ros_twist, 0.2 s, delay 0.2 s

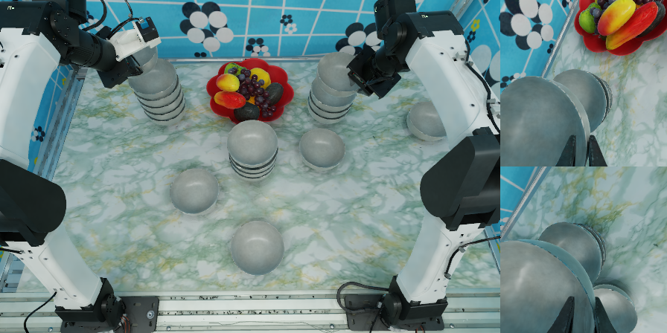R 485 -259 173, 38 6 -92, -64 -71 -31, 18. L 485 248 239, 49 -29 -82, -83 -45 -34, 12. Camera 4 -2 711, 45 0 -89, -1 -100 -1

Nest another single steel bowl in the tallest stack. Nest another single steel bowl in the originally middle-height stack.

right_twist: {linear: {x: 0.001, y: -0.008, z: -0.028}, angular: {x: 0.01, y: 0.00, z: -0.04}}
right_gripper: {position: 0.000}
left_twist: {linear: {x: 0.002, y: -0.005, z: -0.024}, angular: {x: 0.02, y: 0.01, z: -0.02}}
left_gripper: {position: 0.000}
